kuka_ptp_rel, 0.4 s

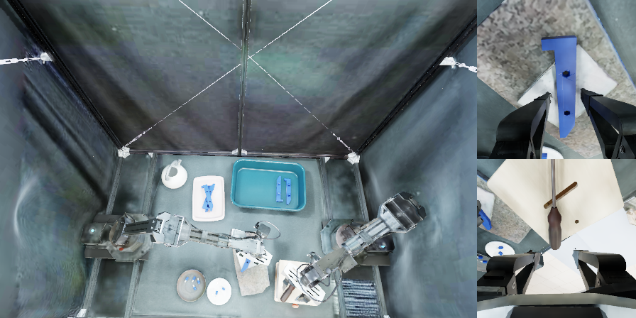R joints 33 -17 32 7 54 162, -209 -191 173, -28 23 -93, -65 -76 1, 46. L joints -6 42 -26 -1 74 -72, -71 -53 39, -1 1 -100, -43 -90 -1, 31. Camera -219 19 1258, 45 -1 -89, 2 -100 2

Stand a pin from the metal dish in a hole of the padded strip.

L: PTP_REL {A1 0.01, A2 -0.01, A3 -0.10, A4 0.00, A5 0.07, A6 0.03}
L: GRIP(32.0)
